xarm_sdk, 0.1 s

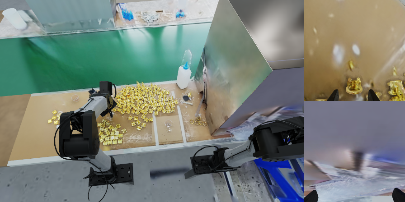R 105 -531 224, 84 -2 -55, 0 -100 3, 95. L 347 285 43, 34 28 -90, 67 -75 2, 40. Camera -93 47 840, 50 -3 -87, -10 -100 -2
right.set_servo_cartesian([105.4, -530.6, 223.9, 176.7, -56.7, 2.7])
right.set_gripper_position(850)
left.set_servo_cartesian([347.2, 285.3, 43.3, 179.0, -25.9, 42.2])
left.set_gripper_position(357)

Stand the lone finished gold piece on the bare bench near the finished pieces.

right.set_servo_cartesian([105.4, -530.6, 223.9, 176.7, -56.7, 2.6])
left.set_servo_cartesian([353.4, 284.8, 38.0, 178.2, -25.4, 40.9])
left.set_gripper_position(347)
